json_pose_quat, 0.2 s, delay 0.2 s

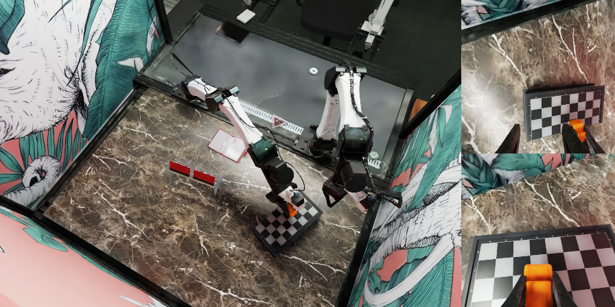R 314 306 91, 36 69 -63, 89 -46 0, 25. L 242 420 172, 37 17 -91, 88 -37 29, 45. Camera 687 270 1150, -40 -22 -89, -47 88 -1
{"right": {"position": [0.314, 0.306, 0.091], "rotation": [0.223, -0.773, -0.468, -0.366], "gripper": 0.025}, "left": {"position": [0.242, 0.420, 0.172], "rotation": [0.036, 0.802, 0.561, 0.204], "gripper": 0.045}}

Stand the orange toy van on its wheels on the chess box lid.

{"right": {"position": [0.316, 0.307, 0.062], "rotation": [0.222, -0.774, -0.469, -0.362], "gripper": 0.021}, "left": {"gripper": 0.046}}
